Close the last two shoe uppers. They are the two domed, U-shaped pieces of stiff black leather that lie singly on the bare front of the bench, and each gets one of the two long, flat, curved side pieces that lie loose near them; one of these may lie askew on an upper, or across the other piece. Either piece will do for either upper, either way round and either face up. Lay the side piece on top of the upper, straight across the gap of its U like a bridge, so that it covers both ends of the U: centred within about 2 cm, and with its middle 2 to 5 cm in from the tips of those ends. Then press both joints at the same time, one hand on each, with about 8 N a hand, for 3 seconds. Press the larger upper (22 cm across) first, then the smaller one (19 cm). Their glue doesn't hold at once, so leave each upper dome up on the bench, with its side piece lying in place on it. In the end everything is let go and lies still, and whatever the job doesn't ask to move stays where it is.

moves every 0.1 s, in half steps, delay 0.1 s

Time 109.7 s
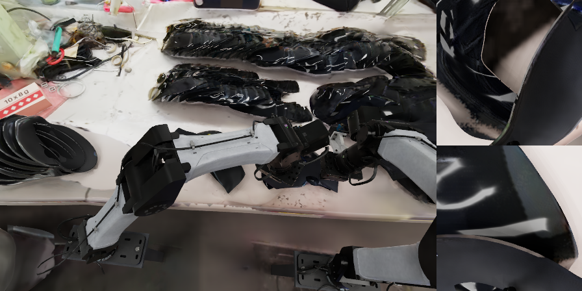C563 R575666306480598502598520490000 L544662305522597506581486442000

R498510500 L496542500498498506500
R498510500 L496542500498500506500
R498510500 L496542498498500506500
R498508500 L496542498496500506500
R498508500 L496542498496500506500
R498508500 L496542500498500506500
R500506500 L498542498498500506500
R500506500 L496542498498500506500
R500506500 L496542500498500506500
R500506500 L496542500498500506500
R500506500 L496542500498500506500
R500504500 L498542498496500506500
R500504500 L498542498496500506500
L496542498498500506500
L496542500498500506500
L496542500498500506500
R500504500 L496542500498500506500
L498542498498500506500
R500502500 L496542498498500506500
L496542500496500506500
L496542500496500506500
L498542498498500506500
L498542498498500506500
L498542498498500506500
L496542500498500506500
L498542500498500506500
L498542500496500506500
L498542500496500506500
L498542500498500506500
L498544498498500506500
L498544498498500506500
L498544500498500506500
L498544500498500506500
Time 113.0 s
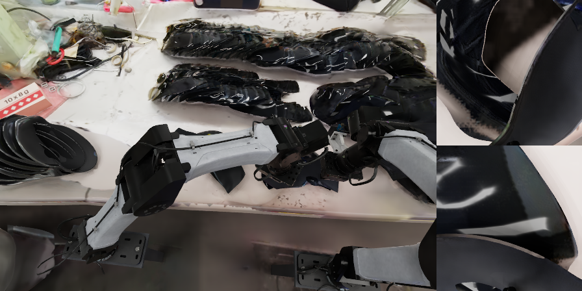C563 R575665306480598502598520490000 L544662305522597507581485443000

L498544500496500506500
L498544500496500506500
L498544500498500506500
L498544498498500506500
R500502502 L498544498498500506500
L498544500498500506500
L498544500498500506500
R500500500500500500500 L500500500500500500500
hold
R500498500
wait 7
R500490502504500500500 L500490500500500498500
R500482502508500499500 L500478500502500496500
R486452503524500500500 L477446511503502490500
R474422506540502499500 L453412523505504484500
R446422509540502499500 L434410532503508484500
R429438514530506500500 L433418548503510486500
R419466511516508501500 L429450547499512492500
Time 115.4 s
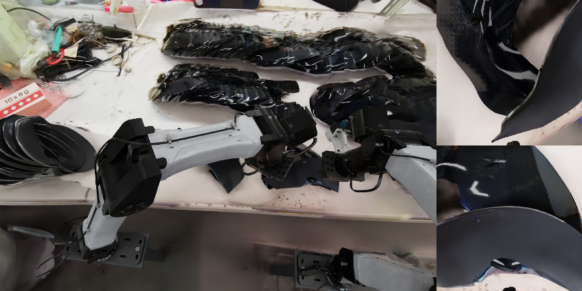C563 R567655305480596518598521497000 L535652310527596507580482443000

R423484513508514499500 L426482537496516500500
R425486519508518498500 L420494529494518504500
R425486525508520496500 L420488529496520502500
R452486531510520497500 L447480517498516498500
R448482539512520497500 L447476517500516498500
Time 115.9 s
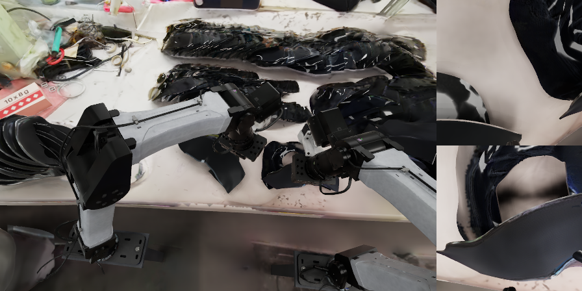C563 R549656302481597514598520496000 L519653318524597502578482441000

R440480540512520497500 L443478522498516498500
R418480539512516497500 L427484525496518500500
R440480538512514499500 L441484522498514500500
R442480538512516501500 L439484520498514500500
R436480536512516499500 L437482520498516500500
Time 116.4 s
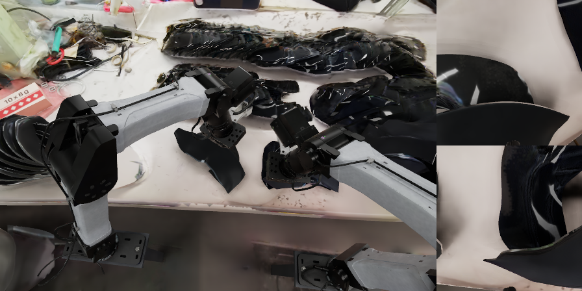C563 R538656304483598514598518490000 L507653325522598499576482438000

R416482535510514499500 L427482523496518502500
R436482532510512501500 L443482518498514500500
R440484532510514501500 L441484518496516502500
R436484532510514499500 L439486516496518500500
R422486531510512499500 L433486518496518502500
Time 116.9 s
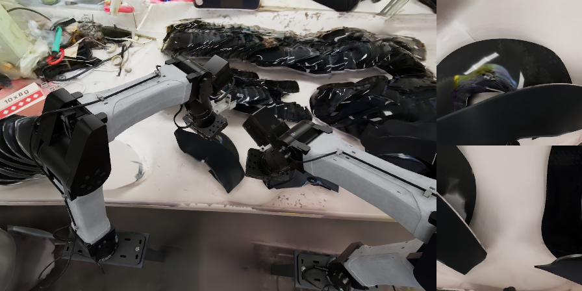C563 R524656305485598513598517486000 L495653330519598494573482434000

R436486526508510499500 L443486518498514500500
R456496527508512499500 L457494511498514500500
R468502528508512499500 L470502506498514500500
R470506530510510499500 L474508504498512500500
R466504528510506499500 L476512502496510500500
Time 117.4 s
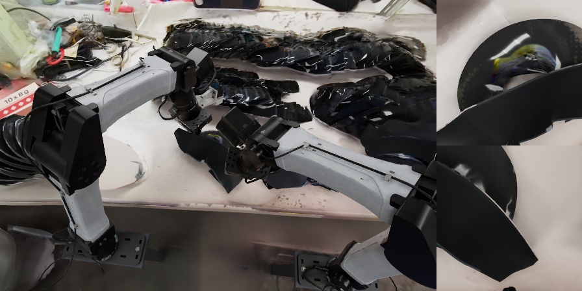C563 R514659306487598511597515482000 L486653334518598493570482431000

R468496532512506501500 L476514502496508500500
R470492534514506503500 L482512503496508500500
R474492532514506503500 L486514501496506500500
R474494530512504503500 L488514503498506500500
R472494532512504503500 L486518503496506500500
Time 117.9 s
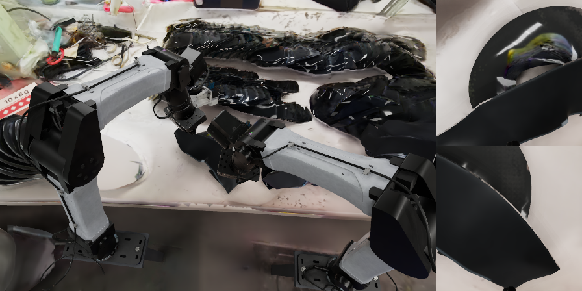C563 R510661306488599511597514481000 L482655335517598492569482429000

R474494532512504503500 L488516505496506500500
R480490529512502503500 L492514502
R484486527512502501500 L496510500
R486484527512502501500 L498508500
R488486527512502501500 L500508498
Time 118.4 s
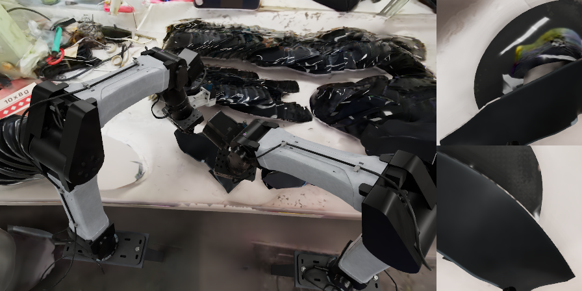C563 R508662307487598512597515480000 L481656335516598491568482429000

R492486525512502501500 L500508498
R492488525512502501500 L500506498
R491488523510502501500 L500504500
R493492516508502501500
R497496508
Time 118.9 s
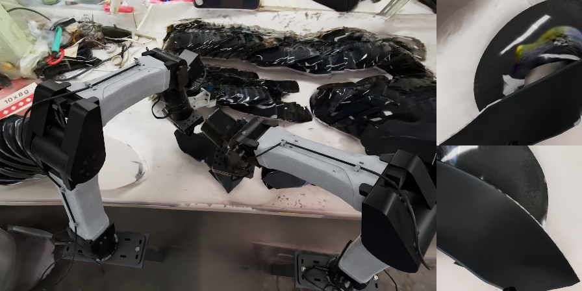C563 R507660310487598516597516480000 L481657335516598490567482428000

hold
hold
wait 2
R498512500 L502510498
R494524504 L504524498
R494528504 L504528498
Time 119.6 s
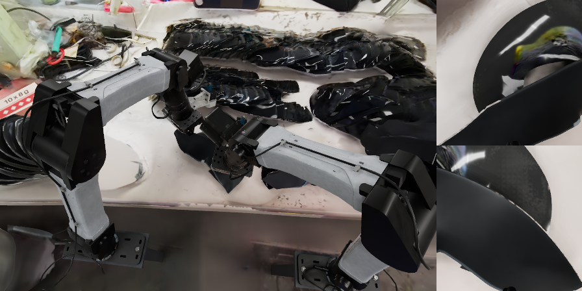C563 R506661311487597518597517480000 L481658335517598490567481428000

R496532504 L506534498
R496530504 L508532499
R498530502 L508530499
R502532500 L508528499
R506532496 L508526498
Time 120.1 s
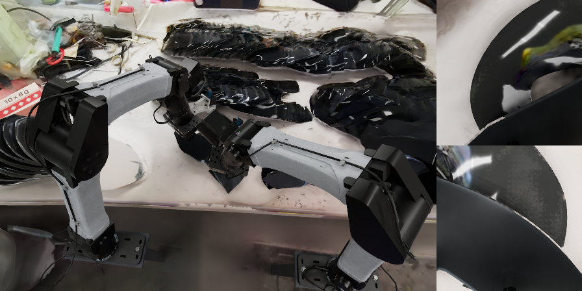C563 R504665313486597518596517480000 L481664335516598489567481428000

R510532493 L508524496
R512532493 L506524494
R511532491 L503522490
R513530489 L503522488
R515528487 L503522488
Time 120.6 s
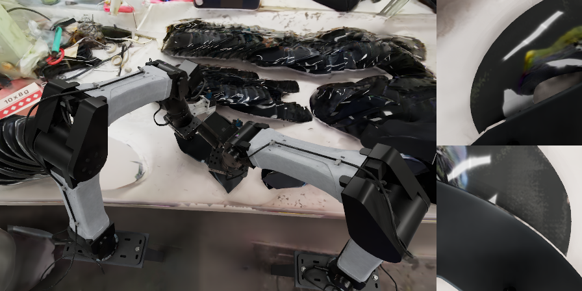C563 R504666313486597519596518480000 L481664335517598490567481428000

R515528487 L501522488
R515528487496500496500 L501522486
R515528487494500496500 L501522486
R517526487494500496500 L501520486
R517526487494500496500 L501520486
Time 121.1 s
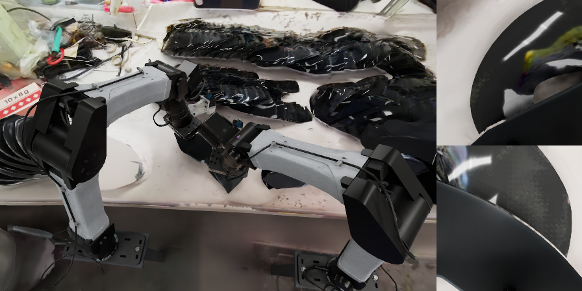C563 R504666313485597519596519481000 L481664335517598491567482428000

R515526487494500496500 L501520486
R515524485494500494500 L501520486
R517524485494500494500 L501518486
R517524487494500494500 L501518488
R517524485494500494500 L501518488
R517524487494500494500 L501518488
R517524487494500494500 L501516488
R517522485494500494500 L501516490
R517522485494500494500 L501516490
R517522485494500494500 L501516490
R517522485494500494500 L501516490
R517522485494500494500 L501514490
R517520485494500494500 L501514490
R517520485494500494500 L501514490
R517520485494500494500 L501514490
R517520485494500494500 L501514490
R517520485494500494500 L501514490
R517520485494500494500 L501512490
R517520485494500494500 L501512490
R517520485494500494500 L501512490
R517520485494500494500 L501512490
R517520485494500494500 L501512490
R517520485494500494500 L501512490
R517520485494500494500 L501512490
R517520485494500494500 L501512490
R517520485494500494500 L501510490
R517518485494500494500 L501510490
R517518485494500494500 L501510490
R517520485494500494500 L501510490
R517518485494500494500 L501510490
R517518485494500494500 L501510490
R517518485494500494500 L501510490
R517520485494500494500 L501510490
R517518485494500494500 L501510490
R517518485494500494500 L501510490
R517520485494500494500 L501510490
R517518485494500494500 L501510490
R517520485494500494500 L501510490
R500500500500500500500 L500500500500500500500
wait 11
L504492498502500498500
L504484498504500498500
R500492500502500502500 L504474498508500496500
R500484500502500504500 L504462498510500493500
R506438500513500513540 L502438498517500489540
R510392499524500525540 L500416500523500485540
R542364491536502530540 L492404497529502482540
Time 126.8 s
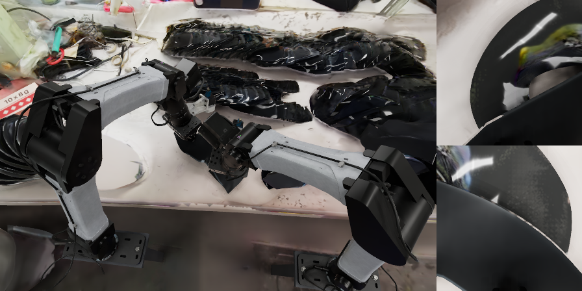C563 R505662312482596522596522481038 L480659334520598495566483427040

R567360488544504531540 L484402495531502482540
R583400483539504522540 L473422490527500486540
R587436488533504512529 L471438490525500488527
R582458493531502508513 L469450488521502491512
R558472496522500505505 L480462495518502493500
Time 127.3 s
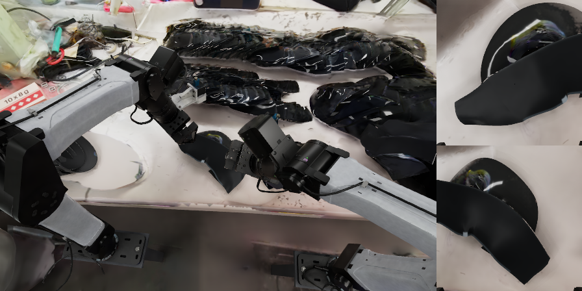C563 R519643308469584544590541486093 L475646331528596509565488425094

R558466494524498504500 L480462497520502493500
R562460494526498506500 L476464494520502493500
R579460487528500506500 L467460488522502493500
R558464490524498504500 L476462494520502493500
R555466489524496502500 L478462493520502493500
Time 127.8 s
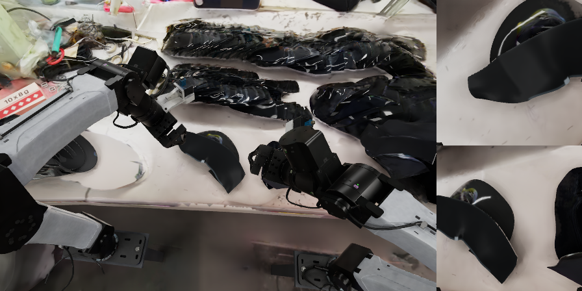C563 R532635306466575557588547490094 L469641329531594516565492424094

R561472486522496501500 L475466492520502493500
R575474481522496501500 L469466488520502493500
R555474483518494501500 L476466494520502493500
R541482479516490501500 L482466495518502493500
R533492480512488499500 L486474495516502493500
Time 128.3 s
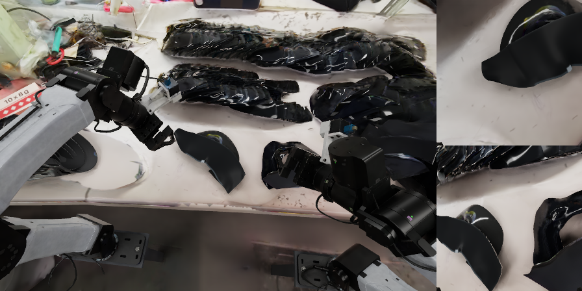C563 R544628304467565568587549495094 L464636327533591523565496424094

R533496480510490499500 L486478495514502495500
R527490482510490499500 L486478495514502495500
R515490483508488499500 L490478497514502495500
R511496485506488500500 L492480497512502495500
R509498485506488502500 L494482496510502495500
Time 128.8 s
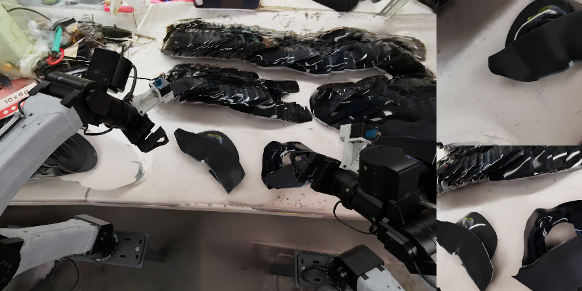C563 R551626302467561572587550499094 L461634326535590527565498424094

R507498488506490502500 L494482496510502495500
R507496488506490502500 L494484494510500497500
R505496488506490502500 L494484494510500497500
R503498490506490502500 L496484496508500498500
R495498490504490502500 L498486498508500498500
